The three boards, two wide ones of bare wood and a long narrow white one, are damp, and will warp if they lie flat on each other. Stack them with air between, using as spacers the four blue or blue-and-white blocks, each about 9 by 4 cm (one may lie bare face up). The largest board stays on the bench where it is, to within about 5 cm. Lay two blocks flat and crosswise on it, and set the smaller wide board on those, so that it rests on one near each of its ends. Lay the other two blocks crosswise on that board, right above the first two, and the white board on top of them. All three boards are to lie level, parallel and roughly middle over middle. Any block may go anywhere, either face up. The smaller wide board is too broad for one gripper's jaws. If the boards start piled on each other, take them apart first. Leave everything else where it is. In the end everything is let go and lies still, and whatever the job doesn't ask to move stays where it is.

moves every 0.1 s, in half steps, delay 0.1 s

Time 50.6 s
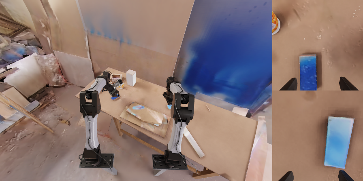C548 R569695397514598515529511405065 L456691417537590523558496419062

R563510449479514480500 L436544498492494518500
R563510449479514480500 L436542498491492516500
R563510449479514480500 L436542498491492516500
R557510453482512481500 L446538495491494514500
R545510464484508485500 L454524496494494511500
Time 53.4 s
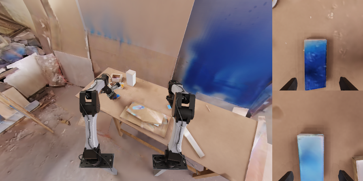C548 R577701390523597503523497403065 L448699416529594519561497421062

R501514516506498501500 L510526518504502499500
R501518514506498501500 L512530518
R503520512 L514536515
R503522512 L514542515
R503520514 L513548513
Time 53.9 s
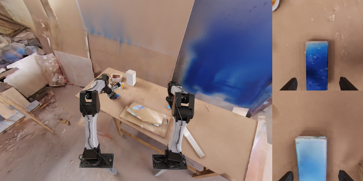C548 R578704390523597503523498403065 L448699417529593521561499420062

R503514512 L511550512
R503508512 L510550508
R502502510 L510548506
R502502508 L509548504
R502502508 L507546505
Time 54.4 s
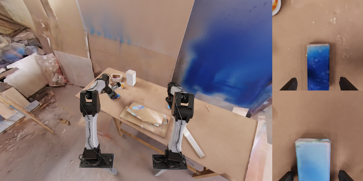C548 R578706391524597504523499403065 L449700418529593522560500420062

R502502508 L507546505
R501500506 L507540503
R503500503 L505522503
L503504503
L501496504
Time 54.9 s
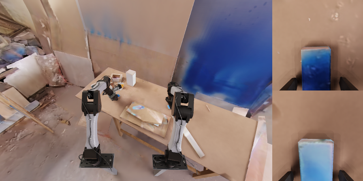C548 R578706392523597505523500403065 L450706418530593520560498420062

L499496504
L500496502
L500496500
L500496500
L500496500
L500496500
L500496500
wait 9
R500500500500500500495 L500498500500500500495
R500500500500500500495 L500498500500500500495
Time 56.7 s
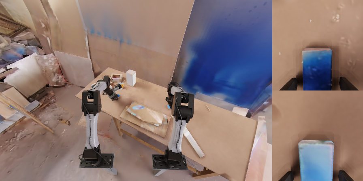C548 R578706392523597505523500403064 L450706418530593520560498420061

R500500500500500500492 L500496500500500500492
R500500500500500500492 L500498500500500500492
R500500500500500500492 L500498500500500500492
R500500500500500500492 L500498500500500500492
R500500500500500500492 L500496500500500500492
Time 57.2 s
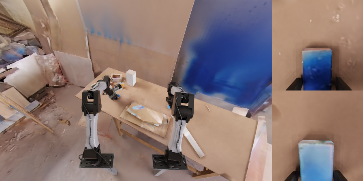C548 R578706392523597505523500403050 L450706418530593520560498420048

R500500500500500500492 L500498500500500500492
R500500500500500500492 L500496502500500500492
R500500500500500500492 L498496502500500500492
R500500500500500500492 L498496502502500500492
R500500500500500500492 L499496504502500500495
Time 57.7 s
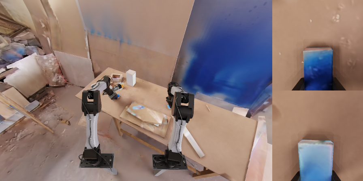C548 R578706392523597505523500403038 L450706418530593520560498420037

R500500500500500500495 L500498502502500500495
R500500500500500500495 L500498502500500500506
R500474500500500500506 L500472502
R500448500 L498446500
R488412490500484500500 L515412484500492500500
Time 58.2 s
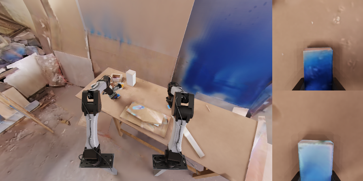C548 R578706392523597505523500403038 L450704419530593521560499420037

R475380479500468500500 L531390463498484498500
R459380462500460502500 L548394440496480499500
R451382453504460501500 L559406432496480501500
R439404448504460499500 L556438426495478503500
R444440451498468500500 L530476442491480506500
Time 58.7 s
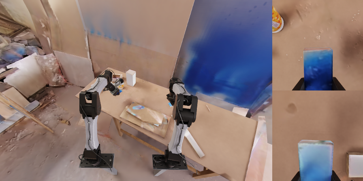C548 R575691388522597510537501407038 L460685414532591526565499424037

R442458449496468501500 L525492445492478508500
R441462445498466500500 L529490445495476507500
R433458437500464500500 L538482439498474509500
R443454453504470501500 L535472462506480507500
R444456457506470501500 L539472471511480506500
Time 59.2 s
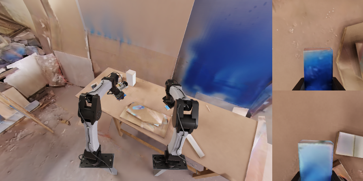C548 R565686379520598511554498416038 L470683400528594520571493430037

R444468449504468501500 L536482468511476506500
R433472439502464502500 L540490457508474507500
R444470457506470501500 L532488470510478506500
R444472459506472501500 L536488476511478506500
R445480453506470501500 L535494472511476506500
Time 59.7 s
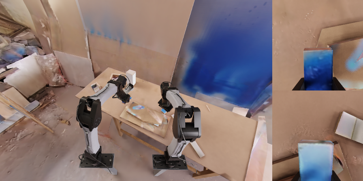C548 R556683370517598514568498427038 L481681390526594522577494436037

R436486442504466501500 L541498462511474506500
R448482458507472503500 L533496472511478506500
R452490467509474502500 L530502479513478503500
R459502470509476502500 L520508487513476503500
R456508469509474502500 L517516486513476505500
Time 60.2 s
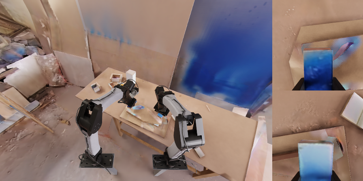C548 R547684361515598514580497439038 L491682381523595523581494442037

R460502478511476502500 L518514490513478505500
R465494489513480503500 L516506497515482503500
R472492494513484503500 L507500505515484503500
R479496498511488504500 L497502513515486503500
R484498501511492504500 L491504516515490503500
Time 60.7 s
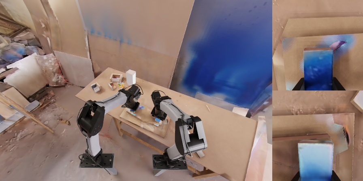C548 R542688356513598515586496449038 L496687375520595524586495449037

R487500505511494504500 L489508517515492503500
R487502505511494504500 L489510517515494503500
R487502505511494504500 L489510517515494503500
R487502505509494504500 L491510516513494503500
R487502505509496502500 L491504516513494503500
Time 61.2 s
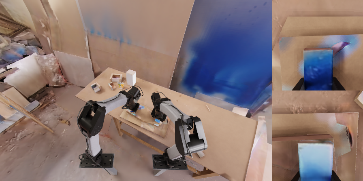C548 R542691355513598516586497449038 L496689375520595525587495450037

R487500505507496503500 L492500518513496503500
R486500503507496503500 L489500517513496505500
R488498503507496503500 L489502515511496506500
R488498501507496503500 L488502513511496506500
R488498501507496503500 L488502513511496506500
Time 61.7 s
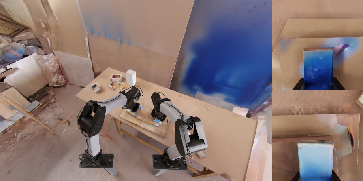C548 R542691356513598517586498449038 L497690376520594526587495451037

R488498501505496503500 L490500510509496504500
R490498500 L492496508507498503500
R494498499 L493496506
R496498499 L497496503
R496498499 L498494502
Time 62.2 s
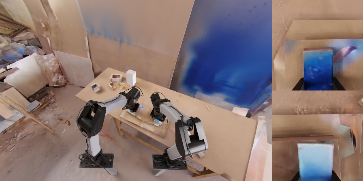C548 R541691356512597519587499451038 L495690377518594530588499452037

R496498499 L500494500
R496498499 L500496500
hold
hold
hold
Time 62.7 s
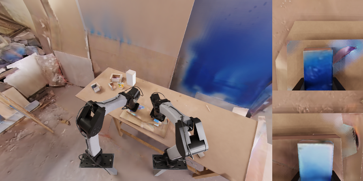C548 R540691356511597520587500451038 L495690377518593531588499452037

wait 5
R504498499
R502498500
R502498502
R502498502
R502498502502500498525 L500502500500500500523
R502498502502500498525 L502500500500500500523
R502498502502500498515 L500500500500500500514
hold
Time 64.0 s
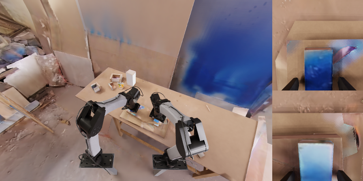C548 R540691356510597520587501451061 L495690377518593531588499452058

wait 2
R502466498 L497466495
R501432494 L493432487
R524424480500488500514 L477424480
R549432471502478500514 L462424478
R568456454496470499508 L451444472
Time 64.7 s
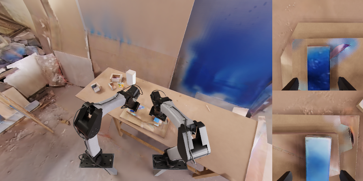C548 R540683356510597524589502454072 L495683376519592533588499452058

R577482448491464498500 L438466470493500506500
R574504445485456499500 L431482466489500506500
R572512443486452501500 L427492459487502507500
R567512451490450502500 L429494456489504506500
R564512453493446504500 L431492458491504506500
